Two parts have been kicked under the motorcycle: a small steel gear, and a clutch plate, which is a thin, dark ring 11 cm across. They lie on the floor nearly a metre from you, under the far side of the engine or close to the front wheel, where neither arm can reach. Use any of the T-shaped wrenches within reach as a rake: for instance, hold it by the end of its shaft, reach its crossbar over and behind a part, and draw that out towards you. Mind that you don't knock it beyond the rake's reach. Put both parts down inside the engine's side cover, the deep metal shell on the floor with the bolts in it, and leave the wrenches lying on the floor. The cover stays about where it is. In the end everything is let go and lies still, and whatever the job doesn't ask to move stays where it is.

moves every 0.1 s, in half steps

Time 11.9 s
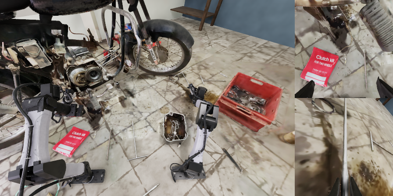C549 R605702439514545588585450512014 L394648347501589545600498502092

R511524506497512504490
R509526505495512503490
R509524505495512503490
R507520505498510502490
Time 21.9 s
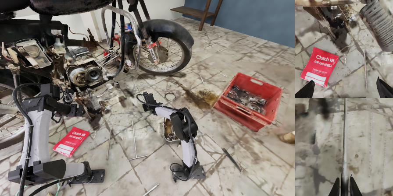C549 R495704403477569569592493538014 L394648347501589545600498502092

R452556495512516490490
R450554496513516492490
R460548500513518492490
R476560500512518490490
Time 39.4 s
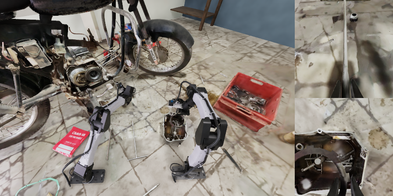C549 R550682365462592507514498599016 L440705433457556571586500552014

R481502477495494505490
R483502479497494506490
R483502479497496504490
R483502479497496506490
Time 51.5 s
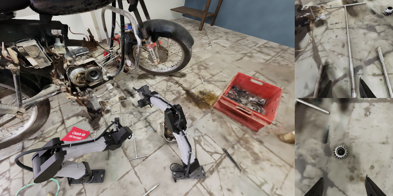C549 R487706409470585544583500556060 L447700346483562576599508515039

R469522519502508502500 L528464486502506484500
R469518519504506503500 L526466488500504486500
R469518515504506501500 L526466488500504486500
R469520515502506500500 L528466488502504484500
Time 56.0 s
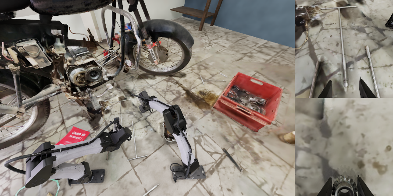C549 R490716399479591536586500551036 L450694343491563577599501511039

R490414527519500511490
R490414527519500511490
R490420525517500511490
R493442517511500508490
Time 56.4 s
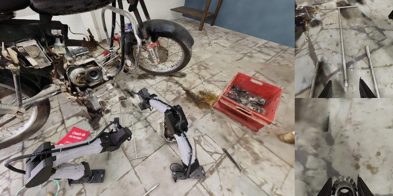C549 R488707402475587543586500551036 L450694343491563577599501511039

R499476508
R502506500
R503516496
R501516496
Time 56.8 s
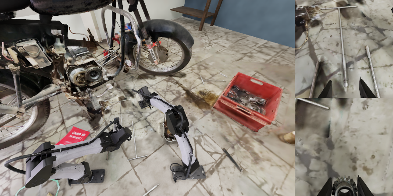C549 R488704403474586545586500551036 L450694343491563577599501511039

R499516494
R499514496
R501514496
R501514496
R500514498
R500514498
R500514498
R500512498
R500512498
R500512498
R500512498
R500508498
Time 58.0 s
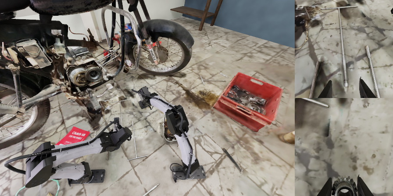C549 R488705403474586544586500551036 L450694343491563577599501511039

R500504498
hold
hold
R531478481498510498490
R561452461494520497490
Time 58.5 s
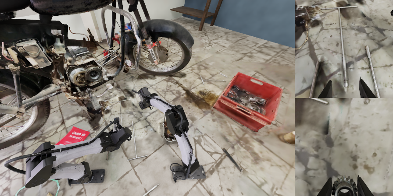C549 R490707401477588540586500550036 L450694343490563577599501511039

R587424447492528499490
R594378458503536505490
R586370469511536506490
R580394466509532505490
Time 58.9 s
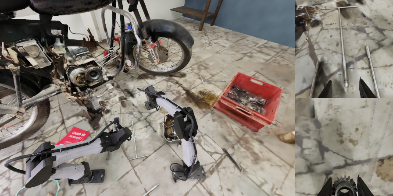C549 R504696393483591539593501537036 L450694343490563577599501511039

R573426463504528503490
R577450457500528500490
R579454458500528500490
R579452458502528500490
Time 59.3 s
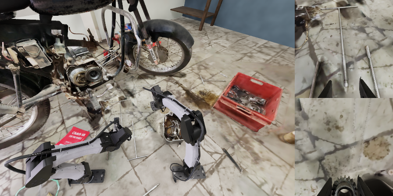C549 R516691385489592537597501526036 L450694343490563577599501511039

R579454458504526501490
R582460456504526501490
R580468456504526501490
R580472456504526499490
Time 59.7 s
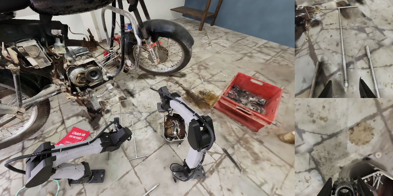C549 R528689379494593536599501514036 L450694343490563577599501511039

R580474454502524498490
R576476455502522498490
R556476468504518499490
R545480473504514499490
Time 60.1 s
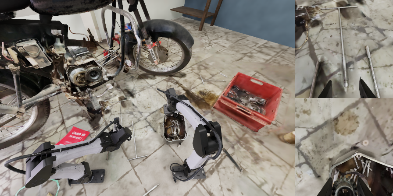C549 R538688373498594534600501505036 L450694343490563577599501511039

R540482474504514499490
R543482472504514499490
R538480476504512499490
R532480479506510499490
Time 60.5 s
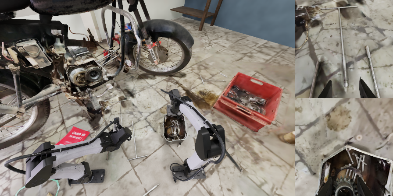C549 R544688370500594533600500500036 L450694343490563577599501511039

R527482482506510499490
R525484484504508499490
R525482486504508499490
R525484484504508499490
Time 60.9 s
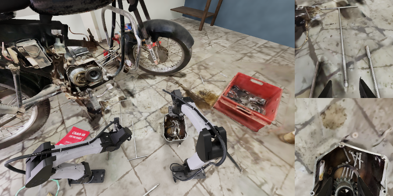C549 R547688368501595532600500497036 L450694343490563577599501511039

R523484483506508499490
R516484486506506499490
R512484490506504499490
R509484491506504499490
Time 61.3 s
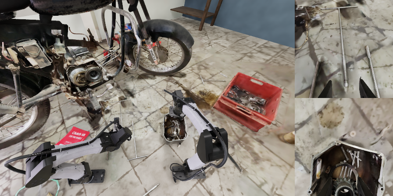C549 R548688367501595532600500496036 L450694343490563577599501511039

R509484491506504499490
R509482493506504499490
R509482493506504499490
R507486495
R507494497
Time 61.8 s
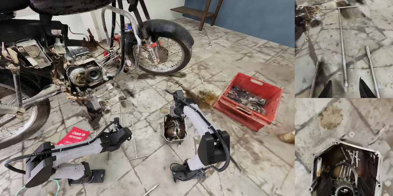C549 R549685366502594535600500495036 L450694343490563577599501511039

R505500497
hold
hold
hold
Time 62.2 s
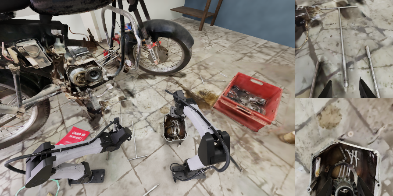C549 R549686366502594535600500494036 L450694343490563577599501511039

hold
R498530502
R497560504
R497558504
R495564503
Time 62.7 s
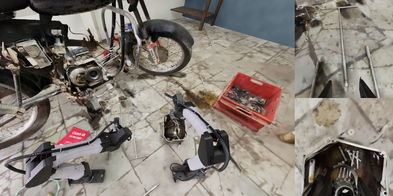C549 R549693366502594535600500494036 L450694343490563577599501511039

R495572509
R495566505
R494574501494500499490
R493580507
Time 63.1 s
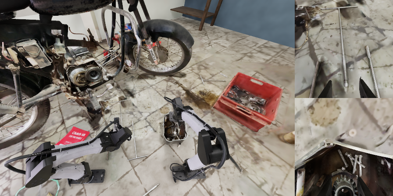C549 R549701366502593537600500493036 L450694343490563577599501511039

R493580503
R494572497492500499490
R494558499494500499490
R493554503
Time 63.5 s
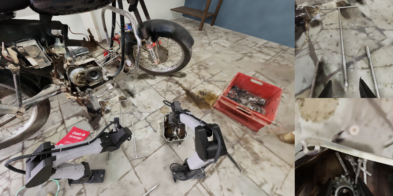C549 R549711367503593537600500492036 L450694343490563577599501511039

R494542501
R494530499
R494518501
R493516503
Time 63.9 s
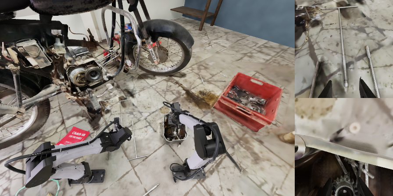C549 R549713366503593536600500492036 L450694343490563577599501511039

R493516503498498500514
R493516503498498500512
R496514501496498499510
R498512500
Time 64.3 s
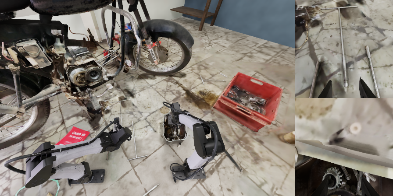C549 R549715367503594535600500492047 L450694343490563577599501511039

R498506500
hold
R498458502
R498418502
